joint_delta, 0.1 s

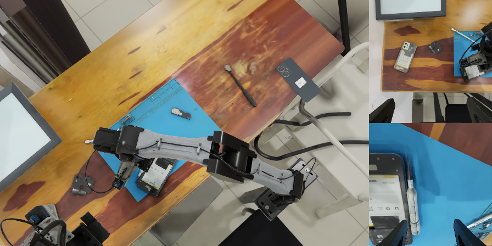R joints 38 136 116 -67 0 -74, 375 62 45, 4 3 -100, 93 37 5, 62. L joints 13 77 99 -84 5 11, 276 276 326, 48 2 -87, 2 -100 -1, 92. Camera 152 61 1090, 20 -17 -97, -65 -76 0

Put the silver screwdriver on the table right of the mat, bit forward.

R500508503497500500501
